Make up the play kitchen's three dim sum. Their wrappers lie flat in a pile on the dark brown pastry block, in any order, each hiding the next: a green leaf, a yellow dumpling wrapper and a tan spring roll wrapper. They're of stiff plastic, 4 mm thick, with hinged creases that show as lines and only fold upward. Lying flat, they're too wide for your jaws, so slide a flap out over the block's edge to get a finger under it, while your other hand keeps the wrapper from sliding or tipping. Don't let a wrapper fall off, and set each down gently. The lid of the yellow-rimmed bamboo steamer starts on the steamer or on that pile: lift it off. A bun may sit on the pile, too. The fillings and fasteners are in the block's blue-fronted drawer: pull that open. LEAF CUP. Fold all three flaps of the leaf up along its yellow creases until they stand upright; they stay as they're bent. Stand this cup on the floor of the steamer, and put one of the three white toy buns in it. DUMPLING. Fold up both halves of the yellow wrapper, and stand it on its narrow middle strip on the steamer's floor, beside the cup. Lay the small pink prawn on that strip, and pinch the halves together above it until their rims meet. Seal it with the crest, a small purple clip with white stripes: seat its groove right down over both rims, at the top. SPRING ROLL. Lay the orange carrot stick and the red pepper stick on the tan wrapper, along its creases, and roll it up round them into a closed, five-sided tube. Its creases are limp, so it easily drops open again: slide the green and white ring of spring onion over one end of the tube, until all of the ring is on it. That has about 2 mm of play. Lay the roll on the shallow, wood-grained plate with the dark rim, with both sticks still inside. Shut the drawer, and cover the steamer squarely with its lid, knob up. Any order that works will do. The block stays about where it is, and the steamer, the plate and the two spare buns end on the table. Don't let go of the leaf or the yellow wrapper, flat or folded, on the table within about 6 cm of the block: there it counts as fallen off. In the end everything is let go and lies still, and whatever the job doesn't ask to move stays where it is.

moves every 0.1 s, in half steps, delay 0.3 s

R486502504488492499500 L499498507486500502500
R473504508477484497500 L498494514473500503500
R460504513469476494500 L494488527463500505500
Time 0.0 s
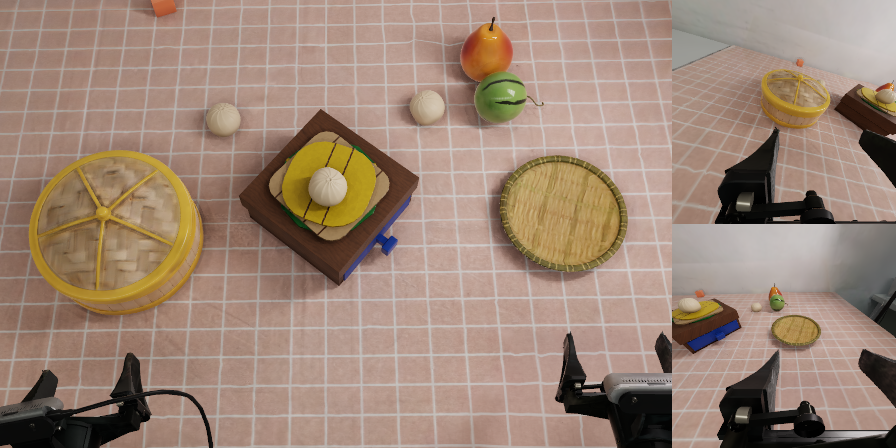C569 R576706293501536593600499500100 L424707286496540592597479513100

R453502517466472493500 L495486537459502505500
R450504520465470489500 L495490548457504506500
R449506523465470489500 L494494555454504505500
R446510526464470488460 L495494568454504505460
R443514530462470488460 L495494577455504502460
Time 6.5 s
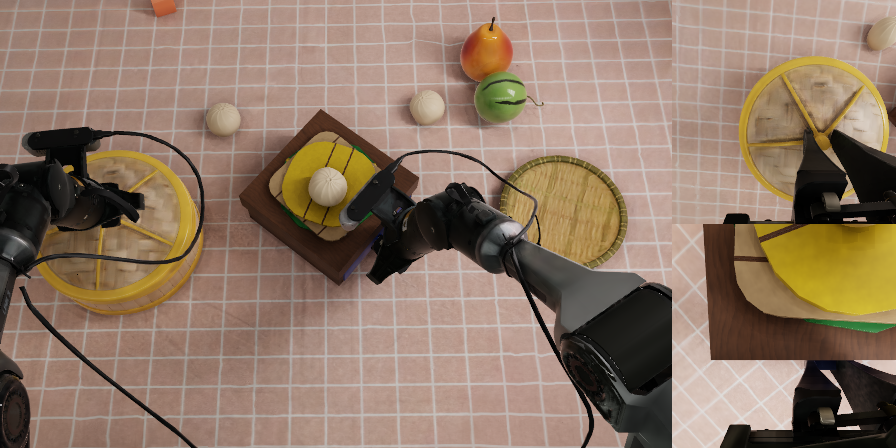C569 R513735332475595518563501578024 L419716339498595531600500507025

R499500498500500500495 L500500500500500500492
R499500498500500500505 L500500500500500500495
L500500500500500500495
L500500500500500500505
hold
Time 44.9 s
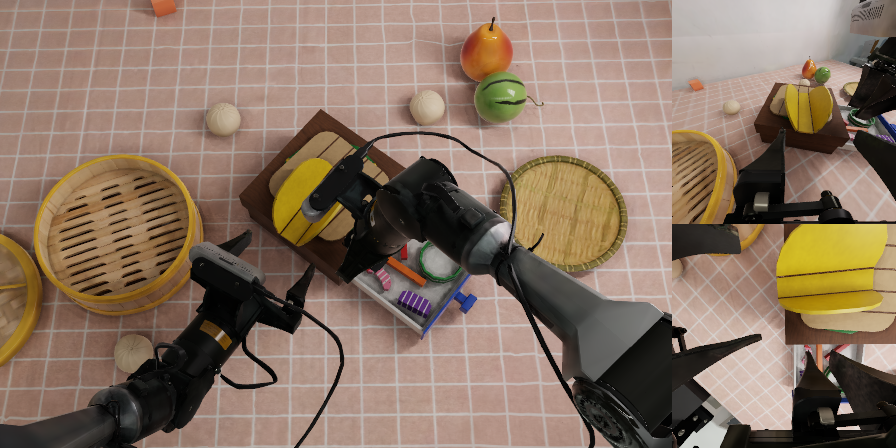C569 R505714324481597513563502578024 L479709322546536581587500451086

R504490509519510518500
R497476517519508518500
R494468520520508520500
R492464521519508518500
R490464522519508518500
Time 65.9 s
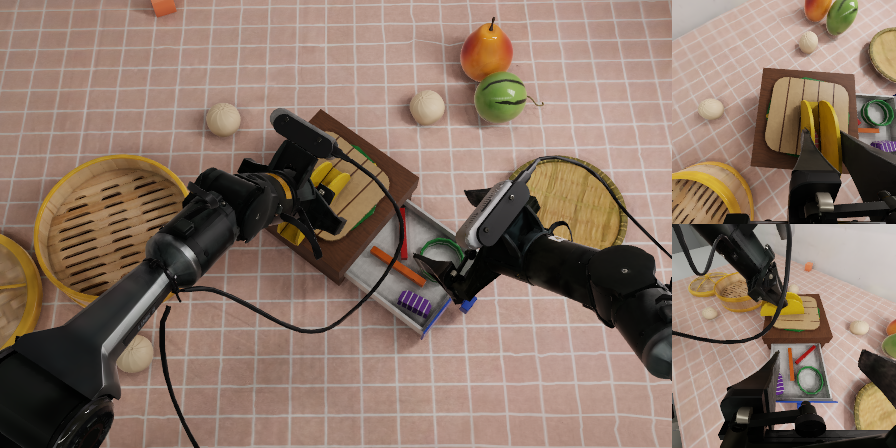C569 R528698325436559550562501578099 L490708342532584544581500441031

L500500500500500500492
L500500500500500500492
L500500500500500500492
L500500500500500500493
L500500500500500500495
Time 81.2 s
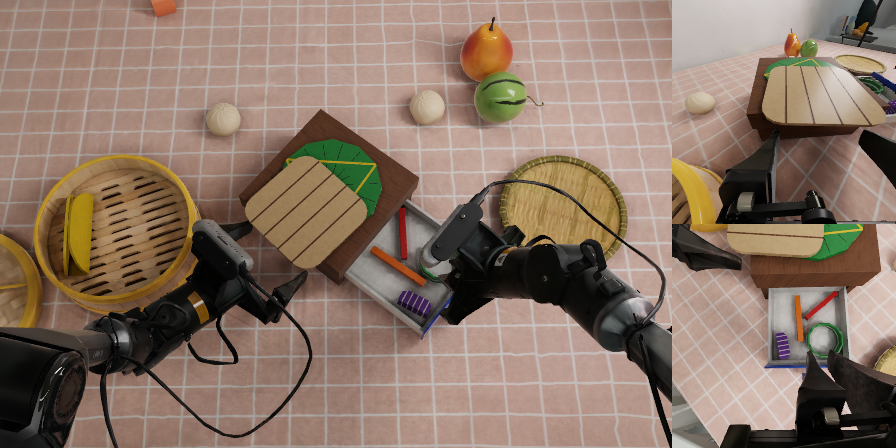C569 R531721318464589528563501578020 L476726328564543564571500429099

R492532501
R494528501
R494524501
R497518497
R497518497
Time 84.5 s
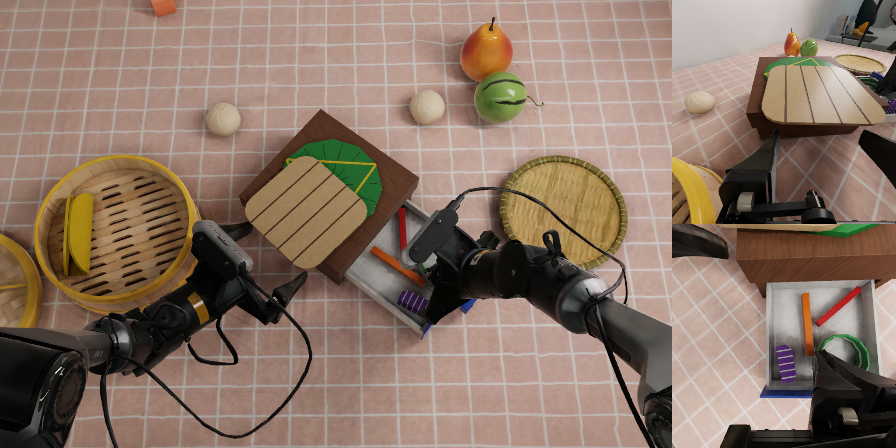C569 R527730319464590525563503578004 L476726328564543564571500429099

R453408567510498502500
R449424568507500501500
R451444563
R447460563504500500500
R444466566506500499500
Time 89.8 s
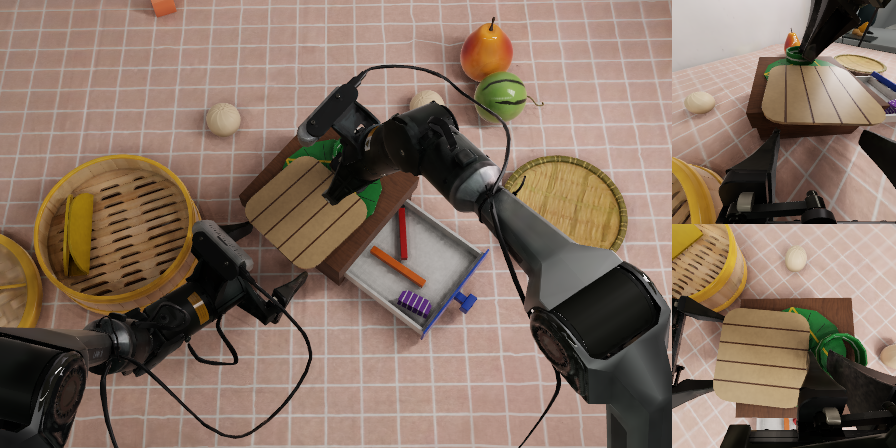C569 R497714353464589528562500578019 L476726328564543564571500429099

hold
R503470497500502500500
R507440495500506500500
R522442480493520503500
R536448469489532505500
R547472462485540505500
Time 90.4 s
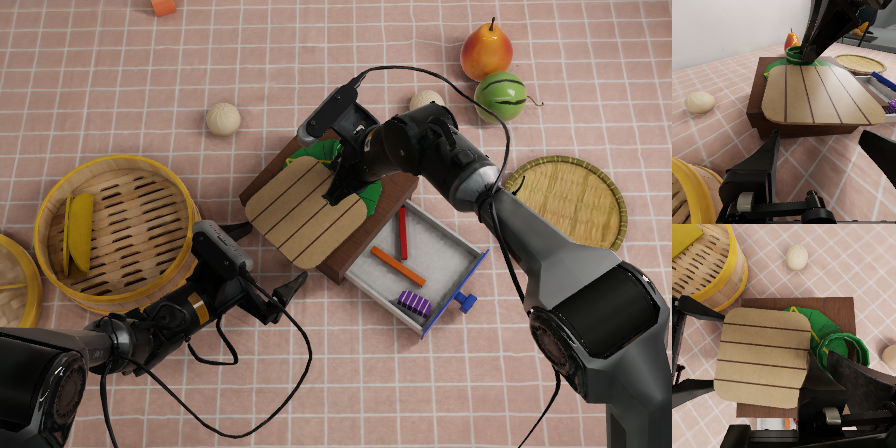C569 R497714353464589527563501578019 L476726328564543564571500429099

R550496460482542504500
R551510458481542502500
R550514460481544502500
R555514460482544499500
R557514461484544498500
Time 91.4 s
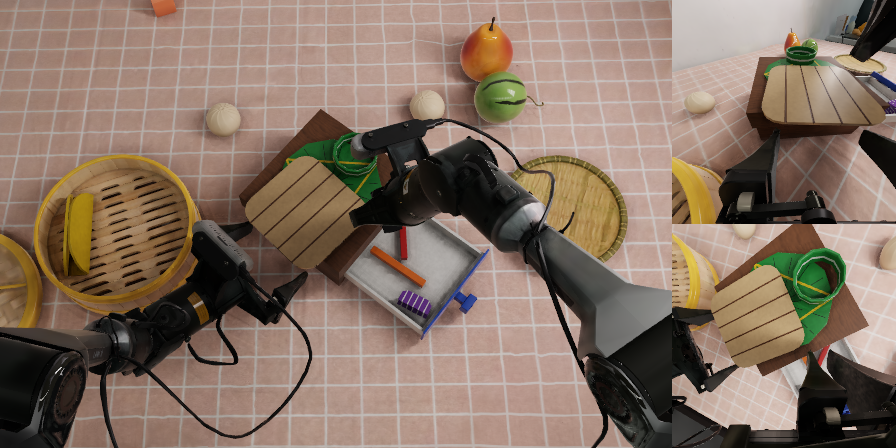C569 R512714336474594521591516538019 L476726328564543564571500429099

R524518494498526501500
R520514496500522500500
R517510499500518500500
R513506501500516500500
R511504500500514500500
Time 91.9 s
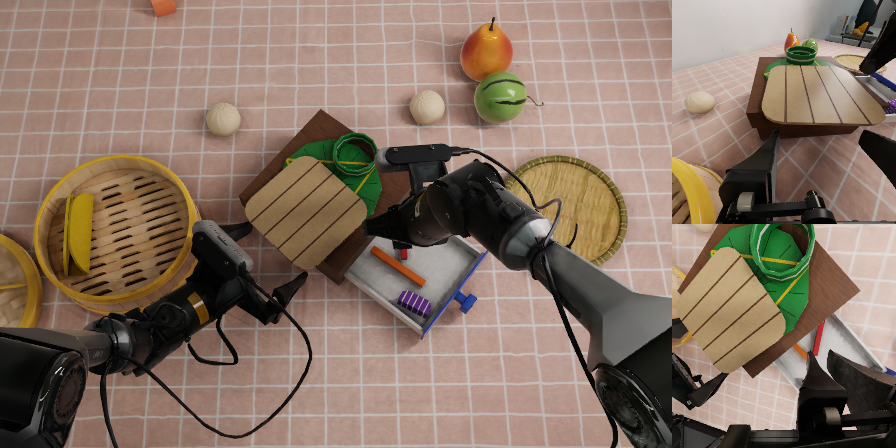C569 R518720331480596519597518516019 L476726328564543564571500429099

R511508500500512500500
R511510500502512499500
R509508500502510499500
R507504501502506499500
R506498504
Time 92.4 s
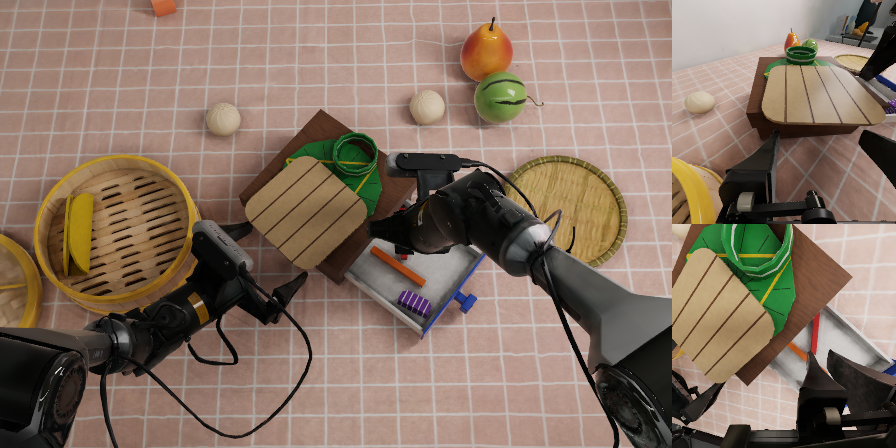C569 R519723330481596519598519506019 L476726328564543564571500429099

R506496504
R505496502
R503496503
R503496503
R503496501
hold
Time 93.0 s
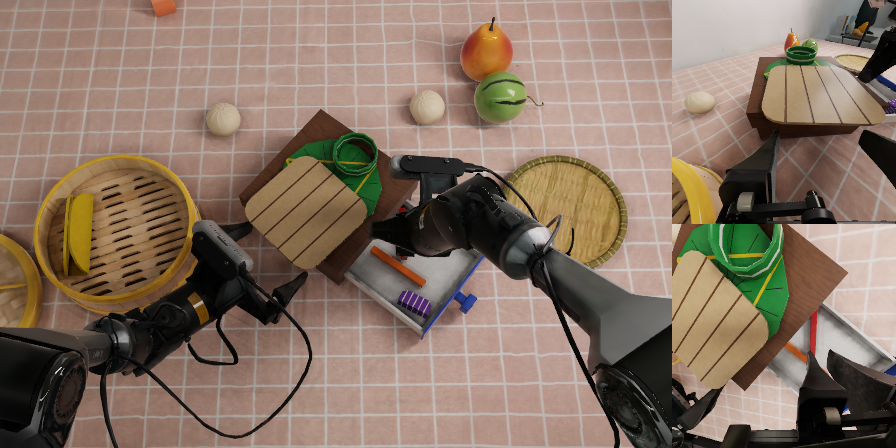C569 R520724330481596520598519502019 L476726328564543564571500429099

hold
hold
hold
hold
hold
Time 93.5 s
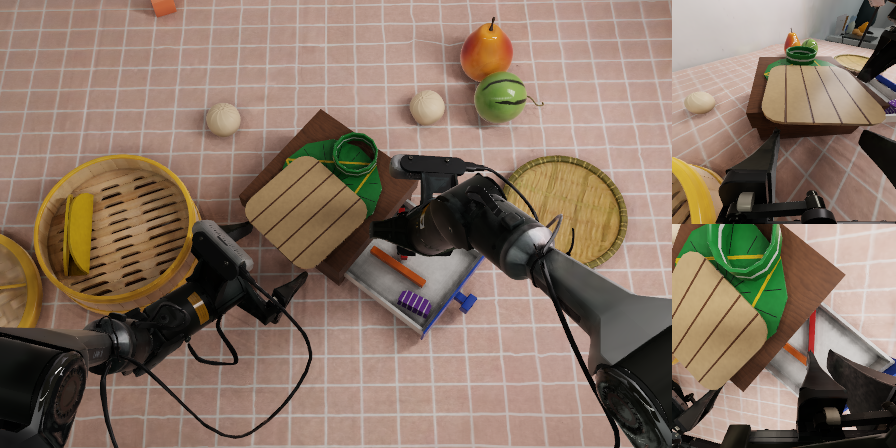C569 R520724330482596521598518502019 L476726328564543564571500429099

hold
R497518503
R495530504
R493534505
R493538505
R495536504
R495534504
R495532502
R496528502
R496528502
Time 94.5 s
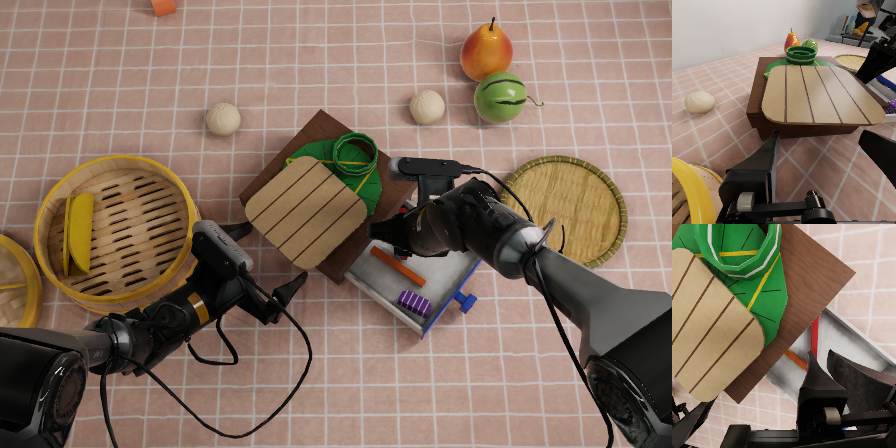C569 R519728332482596522598518502019 L476726328564543564571500429099

R496528502
R496528502
R497522499
R497516499
R499514498497502499495
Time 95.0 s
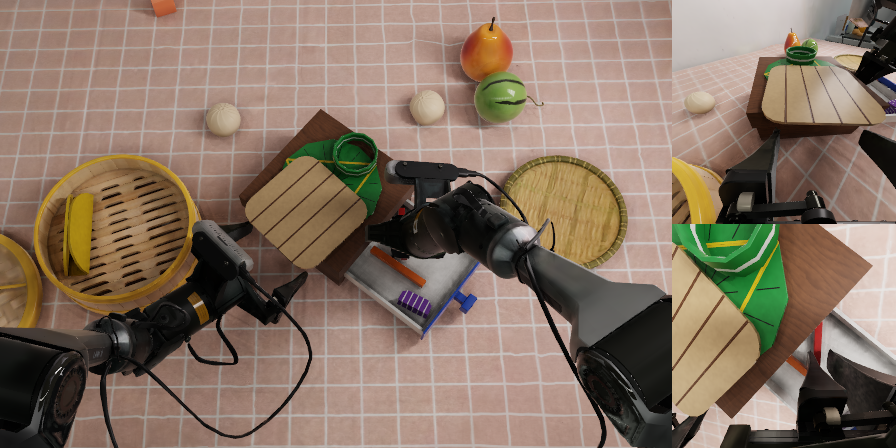C569 R519731332482596522598518502019 L476726328564543564571500429099

R499512498497502499495
R500512500497500499493
R500512500497500499494
R500510500497500499495
R498504501498500501495
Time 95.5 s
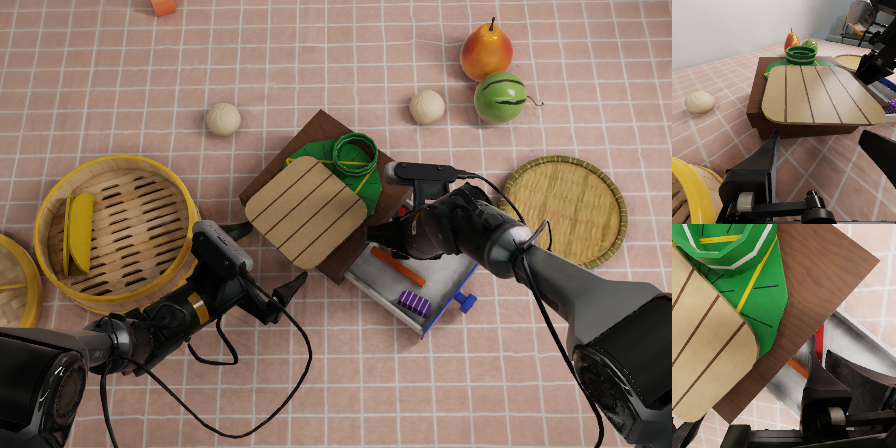C569 R519732332482596521598518501014 L476726328564543564571500429099

R498504501500500500495
R498504501500500500495
R497504499498500501506
hold
hold
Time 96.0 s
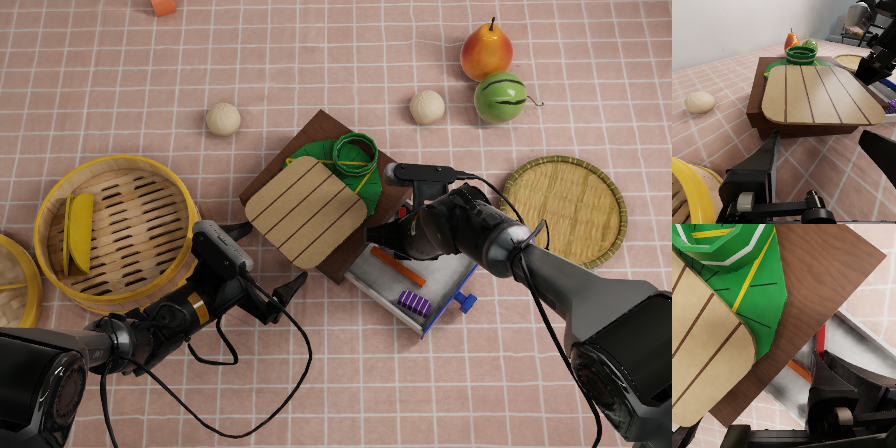C569 R519733332482596521598518501008 L476726328564543564571500429099

hold
R501504497
hold
hold
hold
hold
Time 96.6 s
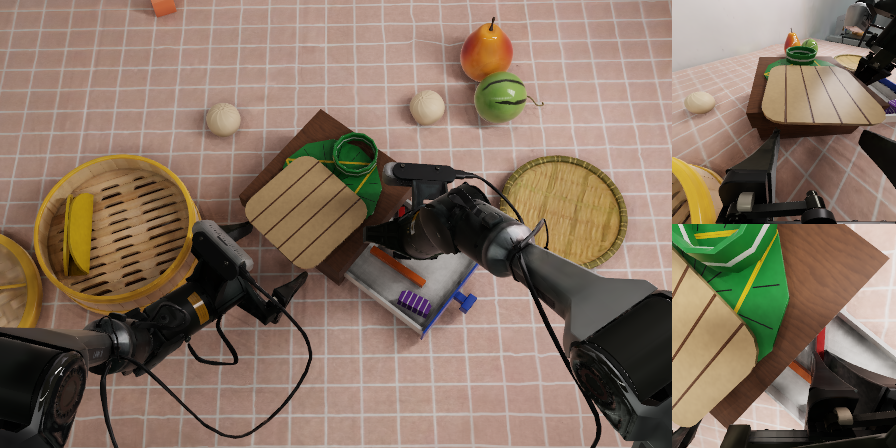C569 R518733332482596521598518502008 L476726328564543564571500429099

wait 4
R511486491
R521472484
R525444482
R528416483
R514396487506512499500
R500388489510524502500
R470400500513536505500
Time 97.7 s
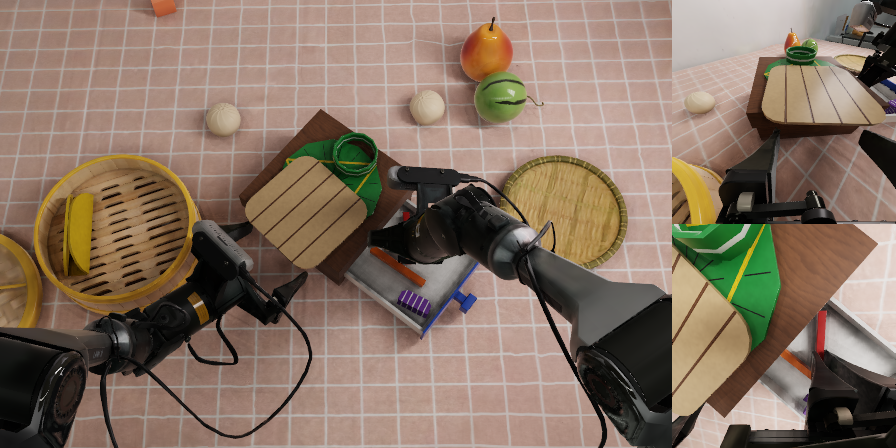C569 R521731329483597518599517501008 L476726328564543564571500429099

R445412509513538505500
R456434513513528505500
R449448518511524506500
R442460521510522507500
R429458527510524509500
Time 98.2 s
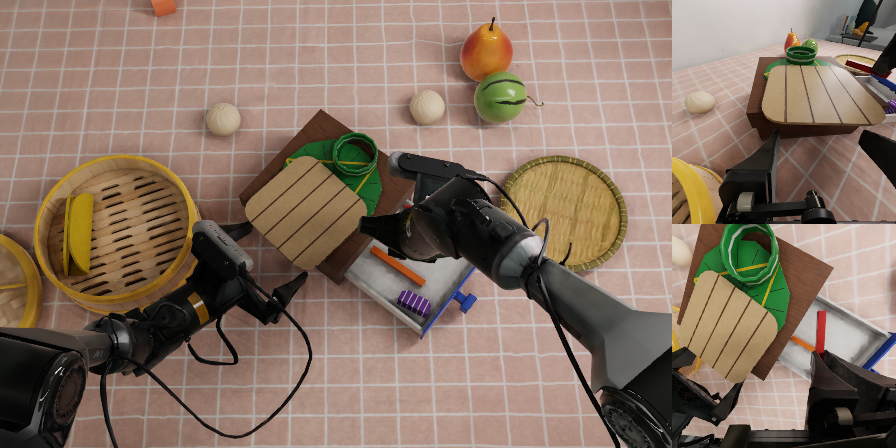C569 R517718327486597521597518486008 L476726328564543564571500429099

R448462521510516509500
R450462520509524509500
R445462520507534510500
R443460525506544513500
R447460524506546513500
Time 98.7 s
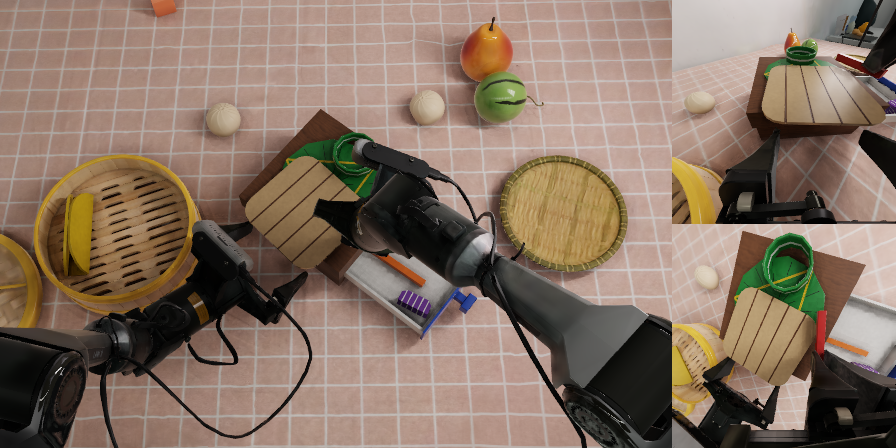C569 R503713329485595526593523472008 L476726328564543564571500429099

R454464525506542515500
R459466525506536515500
R465468524506530513500
R474468520507522510500
R479470518508516508500
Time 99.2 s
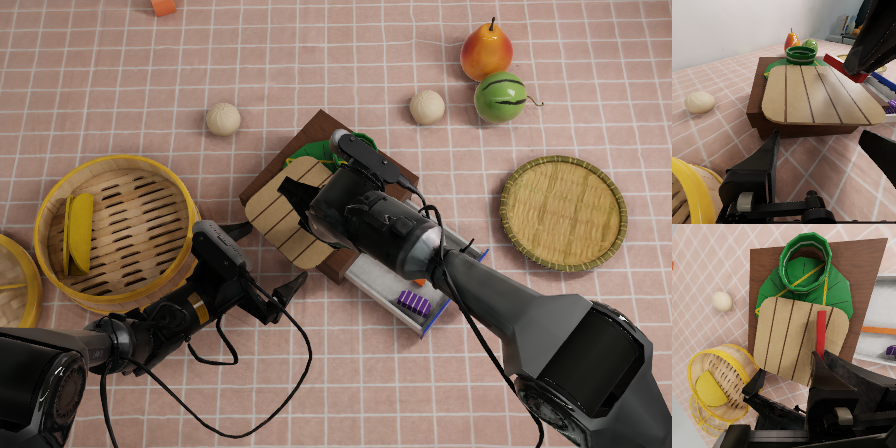C569 R492712332486595530582528449008 L476726328564543564571500429099

R483470516508512508500
R486470517508510508500
R488468516507510506500
R487468515507510506500
R487468515507510506500
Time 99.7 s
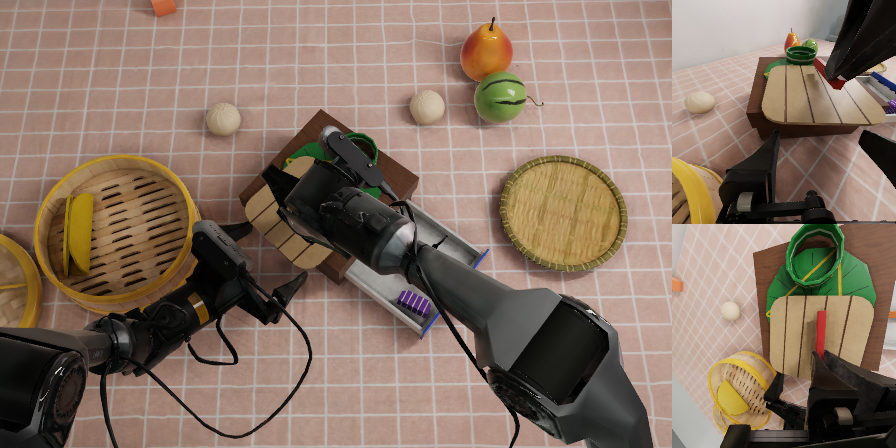C569 R485712335486594532571532437008 L476726328564543564571500429099

R490468513509508505500
R499468512509504505500
R502468510508502503500
R502468510508502503500
R502468510508502503500
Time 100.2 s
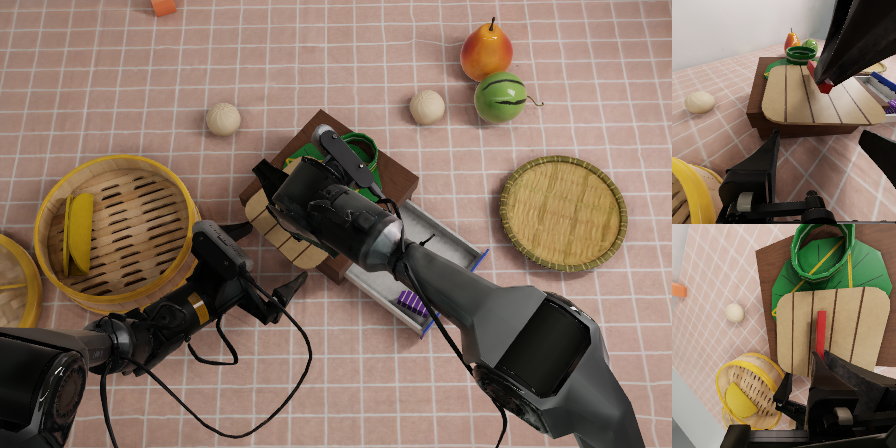C569 R482713336485594532567533434008 L476726328564543564571500429099

R502466510508502503500
R502470510508502503500
R502472505505502502500
R502480504
R501488502
hold
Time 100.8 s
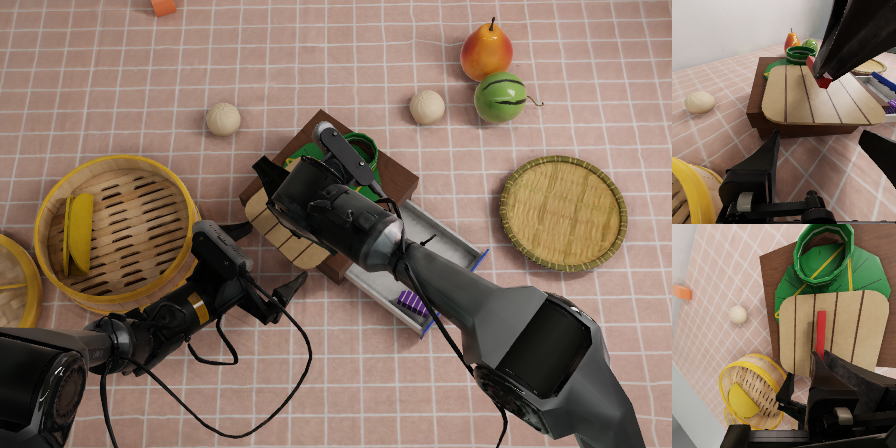C569 R482711337485593534567535434008 L476726328564543564571500429099

hold
hold
R497510499500500496500
R497518499500502491500
R496524500499502487500
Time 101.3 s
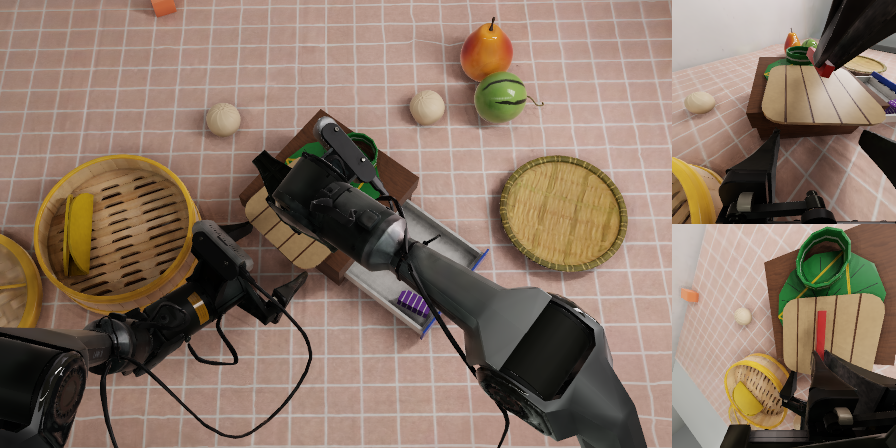C569 R482709337485592535566536434008 L476726328564543564571500429099

R497530499499502487500
R499532498498502490500
R500532500498502495500
R500532500
R498530501
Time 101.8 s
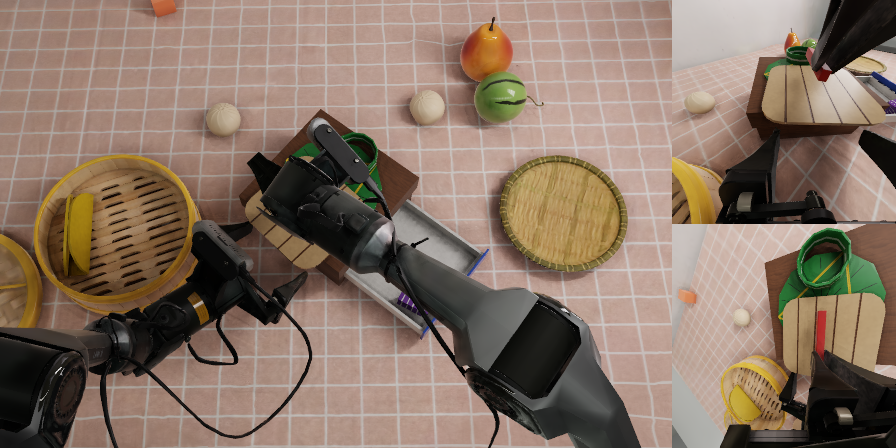C569 R482710337489592537567534434008 L476726328564543564571500429099

R498528501
R500526500
R500524500499498498514
R500522500499498498509
R500520500
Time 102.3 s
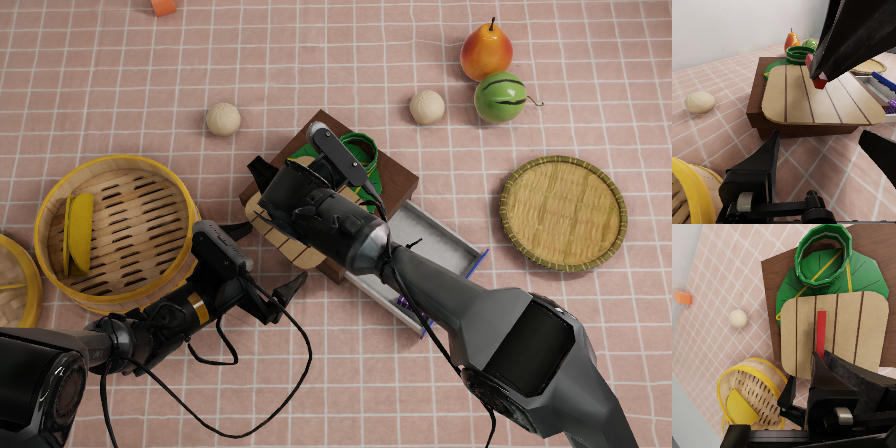C569 R482712337491593536567533433008 L476726328564543564571500429099

R500516500
R500514500
R500510500
R499508498
R500506500
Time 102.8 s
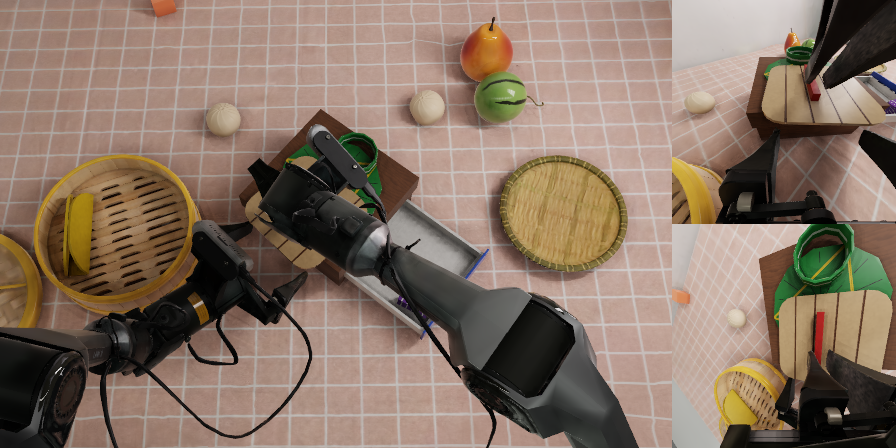C569 R482713337491593536567533434017 L476726328564543564571500429099

hold
hold
hold
hold
R505474498498496496500
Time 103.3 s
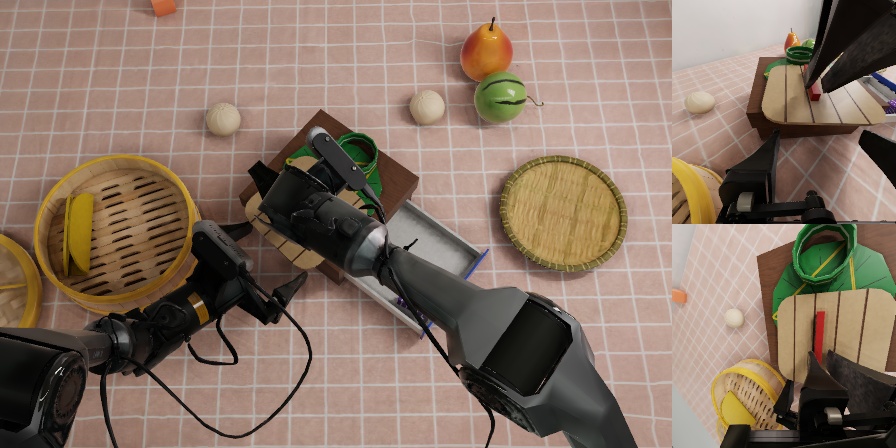C569 R482714337491593536567532434017 L476726328564543564571500429099

R508448494498490495500
R518456492497478488500
R529476487495468483500
R532490484494462481500
R535494485494458481500
R536496482493458484500
R538494481491458484500
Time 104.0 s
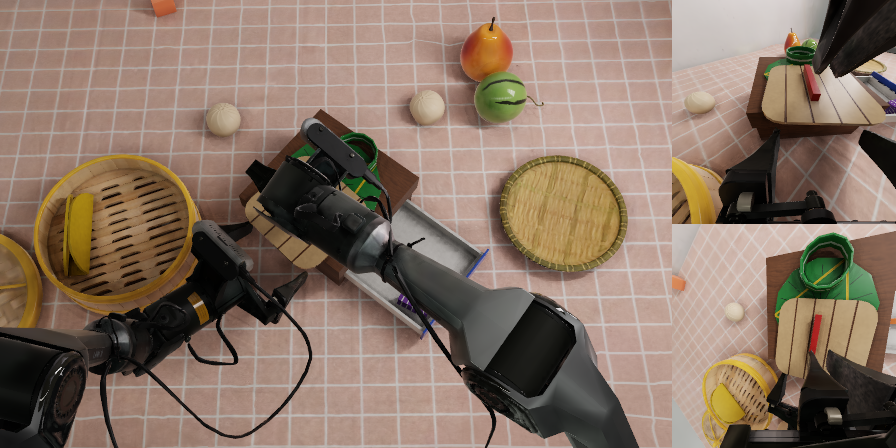C569 R484710336494594534578526443017 L476726328564543564571500429099

R538492481492456486504
R536492482492456488505
R536492482493456490500
R534490483492454492500
R534490483494454496500
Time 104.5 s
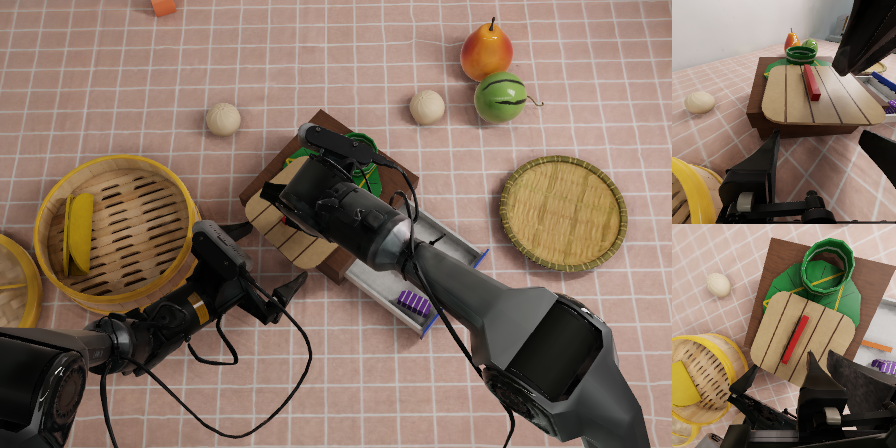C569 R491711333497596528594512469020 L476726328564543564571500429099

R536492482494454496500
R536494482495454498500
R534496483493454499500
R534498483494454501500
R534500483496454500500
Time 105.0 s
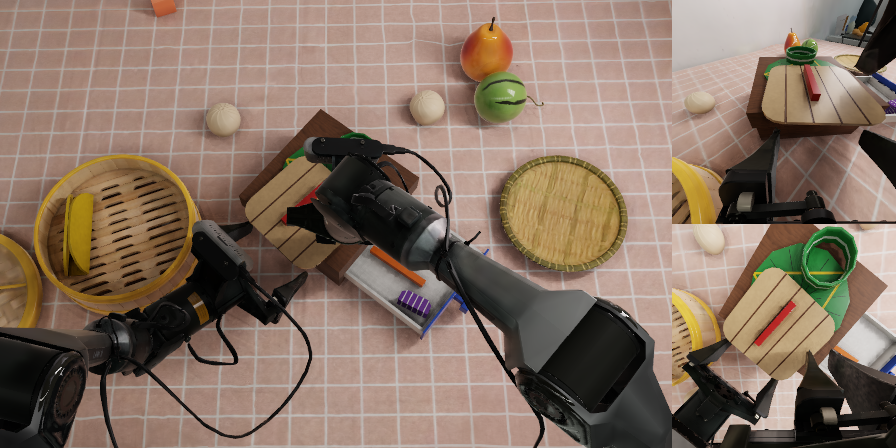C569 R499712330496598521600504500022 L476726328564543564571500429099

R532502484496454502500
R530506484498452501500
R527510488499452503500
R526512489499454503500
R525514491502454504500
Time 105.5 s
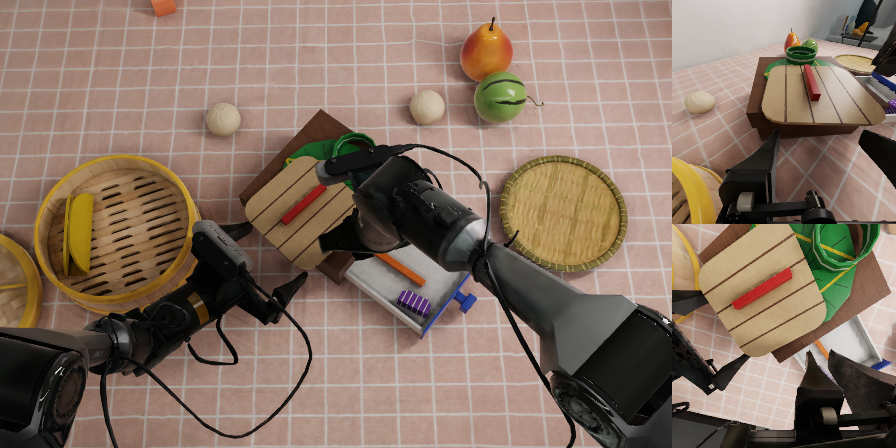C569 R508714326494599514595501532022 L476726328564543564571500429099

R524516494502454504500
R514506496502468505500
R510504498502474505500
R508504499505476507500
R509506500504476505500
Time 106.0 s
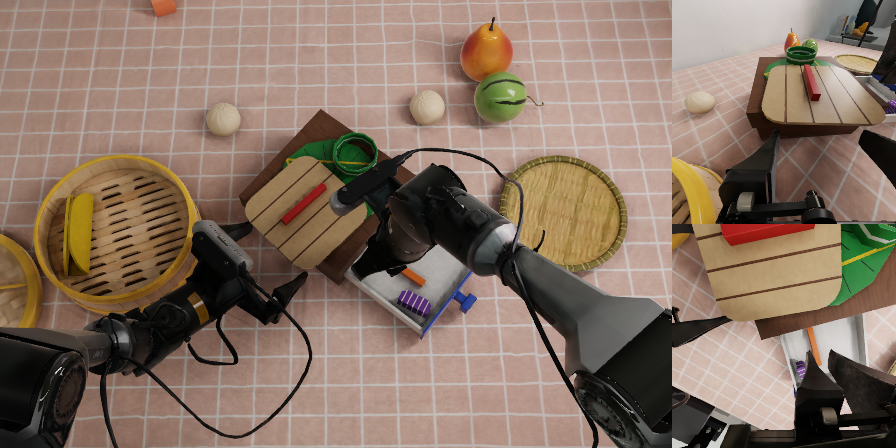C569 R514720324491599510579501562022 L476726328564543564571500429099

R506502499502480505500
R504500500502484505500
R506500499502486505500
R506502499505484507500
R507502501505484507500
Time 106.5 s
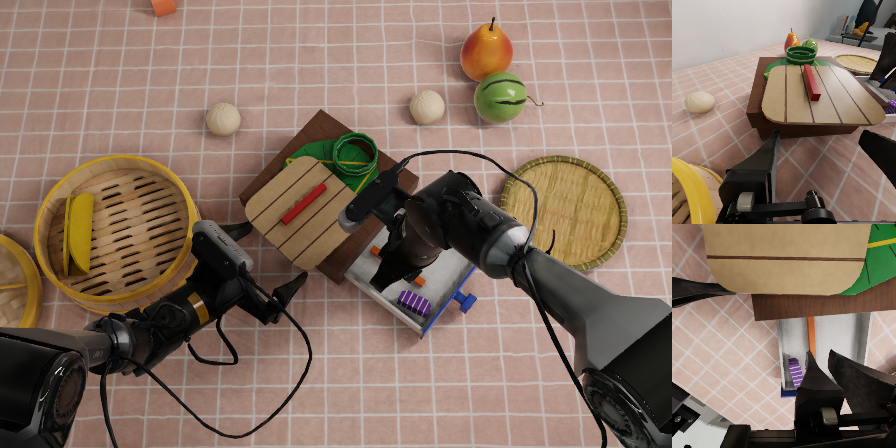C569 R517723323489599509567501574022 L476726328564543564571500429099

R503496501504490505500
R499492503502496505500
R495488502
R495488502
R496488502
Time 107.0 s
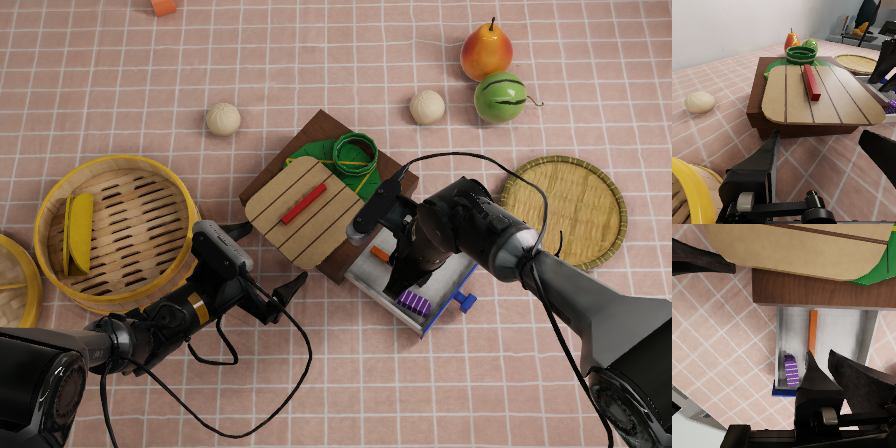C569 R519725323487599509559500581022 L476726328564543564571500429099

R496488502
R496490502
R498496501
hold
hold
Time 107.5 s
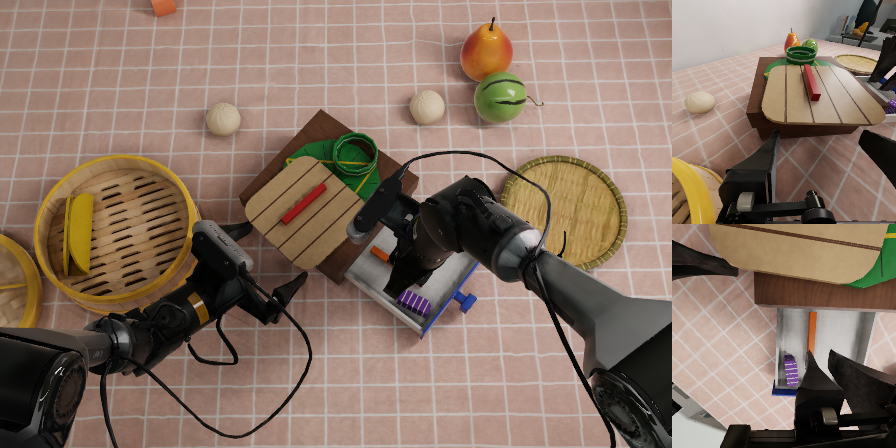C569 R519724323486599510559501581022 L476726328564543564571500429099

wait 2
R494516501
R488530503499502498500
R486534504
R490538502
R491536500
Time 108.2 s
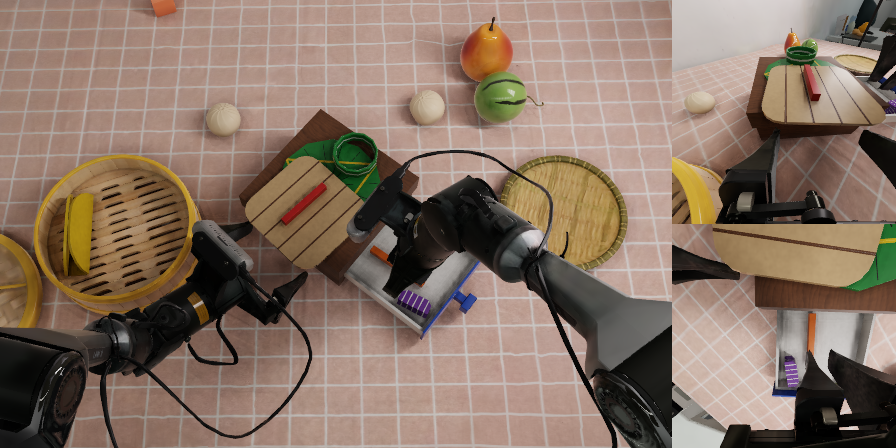C569 R518724323485598510559501581022 L476726328564543564571500429099

R493534499
R495532498
R497528497
R497526497
R495528498
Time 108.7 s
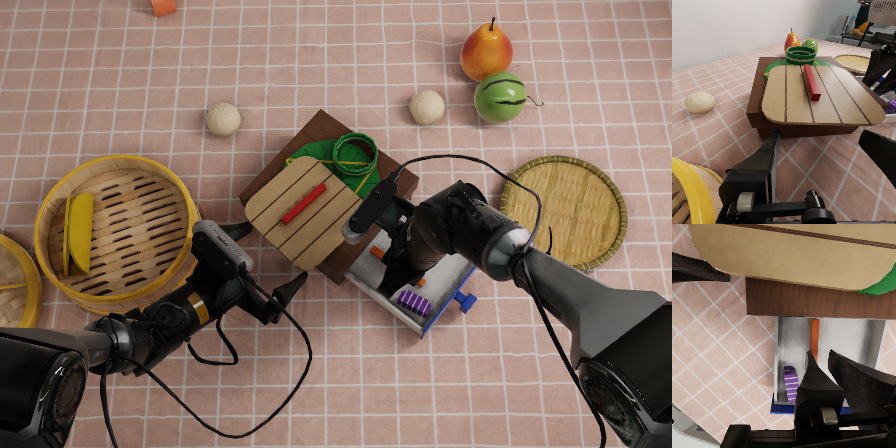C569 R517729324485598511559500580022 L476726328564543564571500429099

R495526498
R497522497
R498516495
R498514495497500499495
R498512495497500499495
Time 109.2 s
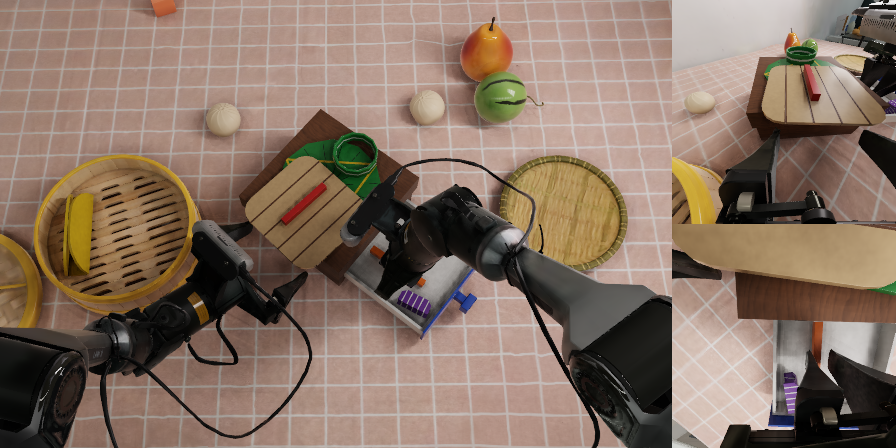C569 R516732325485598511559500580022 L476726328564543564571500429099

R498512495497500499492
R498510495497500499492
R498506496497500499494
R499502498497500499495
R500502500500500500495
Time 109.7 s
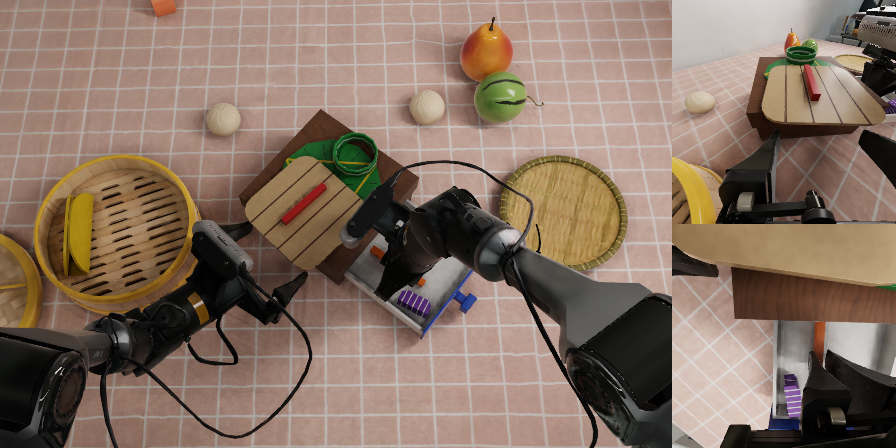C569 R516734325485598510559501580013 L476726328564543564571500429099

R500500500500500500495
R500500500498500501495
R500500500500500500506
hold
hold
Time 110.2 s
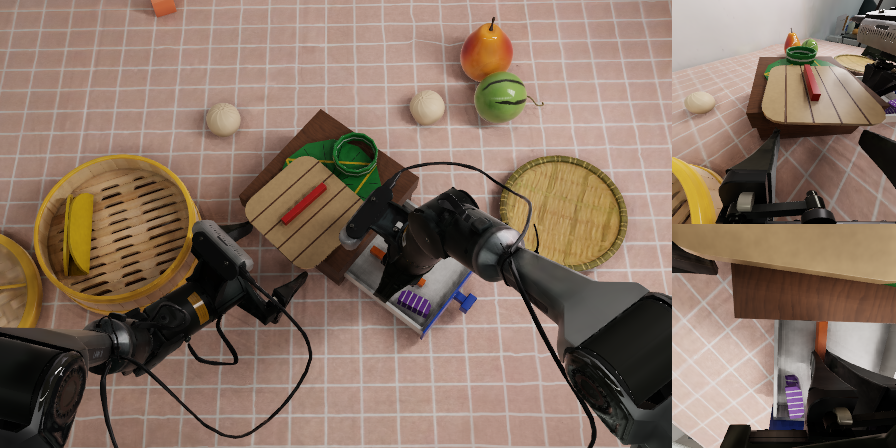C569 R516734324485598510559501581009 L476726328564543564571500429099

hold
R510486493
R520470487
R525442482
R526414484
R518408486501514502500
R510412489503528501500
